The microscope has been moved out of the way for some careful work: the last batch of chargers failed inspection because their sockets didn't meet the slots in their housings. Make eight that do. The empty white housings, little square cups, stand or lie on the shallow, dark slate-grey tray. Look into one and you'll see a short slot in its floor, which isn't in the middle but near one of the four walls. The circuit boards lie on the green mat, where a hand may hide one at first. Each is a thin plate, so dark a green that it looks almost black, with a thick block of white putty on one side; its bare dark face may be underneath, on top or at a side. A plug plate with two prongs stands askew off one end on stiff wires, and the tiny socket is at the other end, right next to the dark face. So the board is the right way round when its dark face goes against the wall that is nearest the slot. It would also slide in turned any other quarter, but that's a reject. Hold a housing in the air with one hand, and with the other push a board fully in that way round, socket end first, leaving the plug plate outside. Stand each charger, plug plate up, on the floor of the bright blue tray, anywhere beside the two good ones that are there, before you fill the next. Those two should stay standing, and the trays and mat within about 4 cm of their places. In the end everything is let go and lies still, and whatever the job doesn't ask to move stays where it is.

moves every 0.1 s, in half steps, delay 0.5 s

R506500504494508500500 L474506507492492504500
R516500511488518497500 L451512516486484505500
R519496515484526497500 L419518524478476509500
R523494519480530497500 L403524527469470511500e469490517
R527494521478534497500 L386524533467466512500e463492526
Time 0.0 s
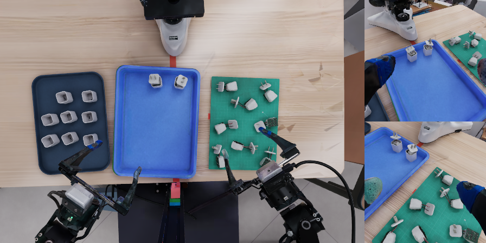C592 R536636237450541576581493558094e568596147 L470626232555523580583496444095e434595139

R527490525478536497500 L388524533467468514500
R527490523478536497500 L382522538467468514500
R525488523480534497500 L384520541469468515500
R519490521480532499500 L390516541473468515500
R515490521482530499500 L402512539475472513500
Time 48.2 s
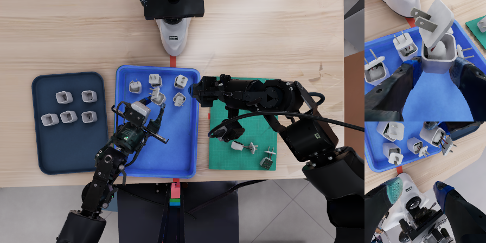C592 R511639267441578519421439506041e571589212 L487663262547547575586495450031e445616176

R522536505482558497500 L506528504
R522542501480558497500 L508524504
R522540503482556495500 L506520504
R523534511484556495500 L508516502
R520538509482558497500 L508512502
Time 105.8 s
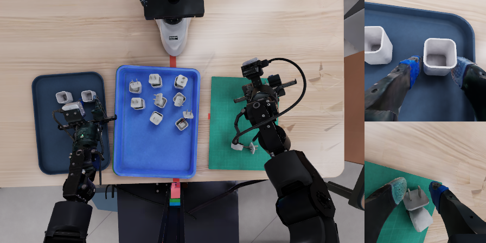C592 R565677278532581549582450528031e556603210 L432679266484551584598499519035e442614182

R500500500500500500483 L498502498500500502470
R498500500500500500486 L500502498500500500470
R500500500500500500486 L502500500500500500470
R500502500500500500486
hold
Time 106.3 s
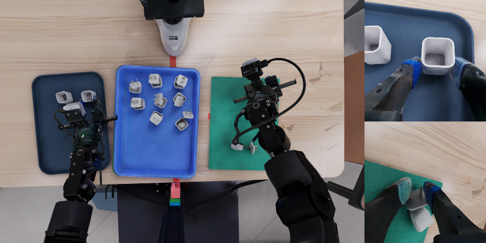C592 R565677278532581549582450529016e556603210 L432679266484551585598499519031e442614182

hold
hold
hold
R490478496500498504490
R480458491500496506490
R457440484505484518490
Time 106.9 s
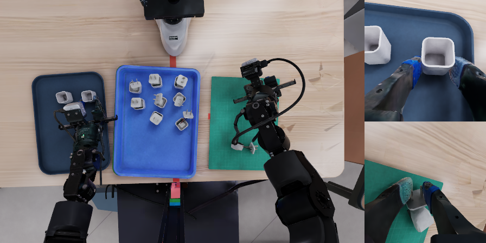C592 R565677278532581549582450529016e558603208 L432679266484551585598500518031e442614182

R439436469505478530490
R420432456502472536490
R408426456504468538490
R400426453506466540490
R402430451506468540490
R400432451504468540490 L506480496502506498490
R400434449504468540490 L512458493504510498490
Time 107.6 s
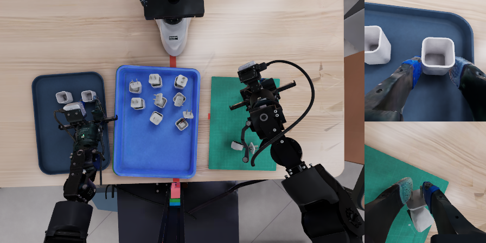C592 R553664273510584553585465539016e569600202 L432679266484551585598500518031e442614182

R402434449506468540490e509502472 L527442477510526496490
R402438449504470540490e501508476 L536442460514540495490
R400440449504470540490 L549446444518550495490
R394438447504468540490 L555446439520554495490
R393440445504468542490 L567450433520556495490
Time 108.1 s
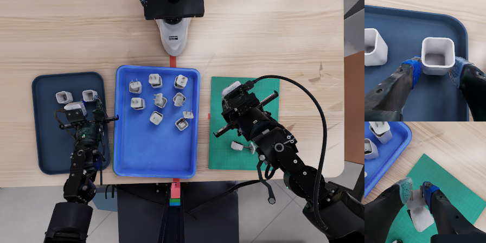C592 R526647261464578552578494562016e578596194 L436675267489550586599498514031e440613179

R392442447504468542490 L569454433520556495490
R395448445502470540490 L573458435520558493490
R397452445502470540490 L573458437522558493490
R410458452502474534490 L571460441522554495490
R426470462503478528490 L569462445522552493490
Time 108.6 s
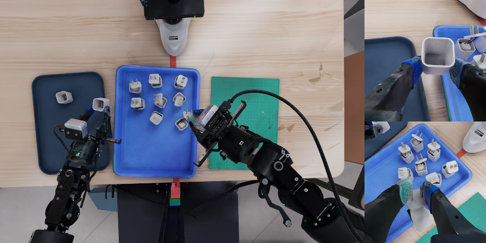C592 R501632249428556540556515581016e577598191 L451660257529532590596492472031e430608168

R445480473503484520490e464526502 L558466455518544493490
R455488480501488516490e468520500 L546472468516534497490
R473500487499492512490 L533478478512526499490
R484510493500494510490 L529484481510522496490
R494510498 L514488493506512498490
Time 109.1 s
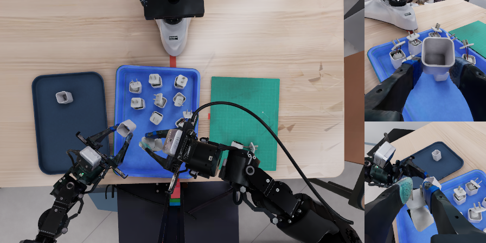C592 R477621237406529520528528592016e569605192 L472649240572512568569495428031e425604166

R498506498 L502494500
L496498502
hold
hold
hold
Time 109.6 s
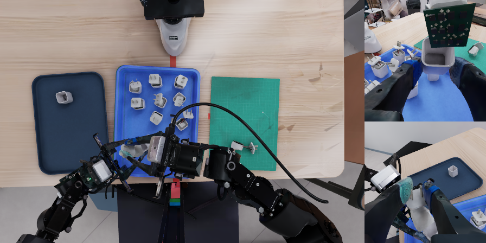C592 R471620234403519513518528594016e564608193 L481644234585504552552500414031e424603169

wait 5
R502508502500498498490
R504516504
R506520506
R506514506
R506510504e509490514
R504506506e509488518
R506506510
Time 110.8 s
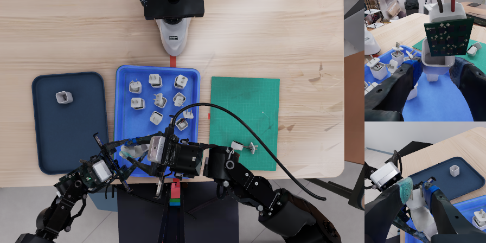C592 R471622234403519512517529594016e563608193 L481644234586504552552500414031e424603169

R505500520
R503498524
R503498522
R502500510508496496490
R502504502516494495490e507488518
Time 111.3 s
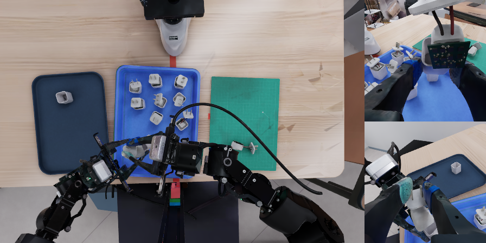C592 R471624234402519511516529594016e564607195 L481644234586504552552500414031e424603169

R502508496520492493490e511486517
R504510490522492491490
R504512492520494491490
R506510492520496493490
R506510490520494493490
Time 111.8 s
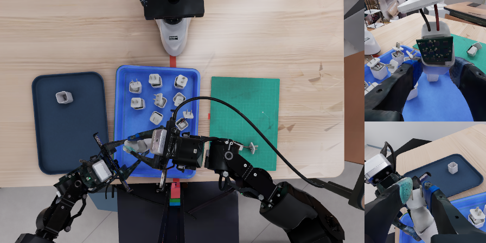C592 R471624235402519510514525596016e564607197 L481644234585504552552500415031e424603169

R506510490516494495490e514486511
R508514496508498496490e511486513
R512516503
R512518507
R514522509
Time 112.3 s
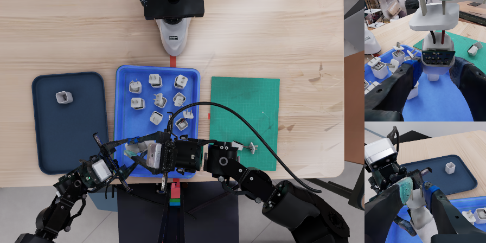C592 R471627233403524507509506599016e565605198 L481645234585505552552500415031e424603169

R516522509
R514522509
R512514509e506490510
R508508506e506490510
R506506504
